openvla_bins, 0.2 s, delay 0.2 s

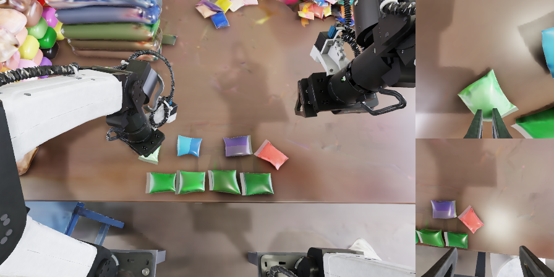R 217 -61 450, -5 22 97, 99 -9 7, 71. L -156 27 580, -2 45 89, 79 55 -26, 11. Camera 565, 0 -42 -91

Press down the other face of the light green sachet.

128 128 128 128 128 128 193 128 122 116 128 128 128 29
